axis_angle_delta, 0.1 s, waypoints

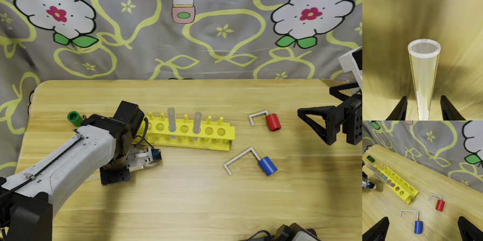R 257 -302 271, 64 43 -64, 43 -89 -16, 95. L 250 145 19, -2 25 -97, -100 -8 -1, 47. Camera 76 -9 712, 39 -6 -92, -15 -99 0

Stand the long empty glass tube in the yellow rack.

right position: 0.0 0.0 0.0; rotation: -0.04 1.00 -0.06 0.3; gripper: 9.5
left rotation: -0.87 0.40 0.28 0.5; gripper: 4.4
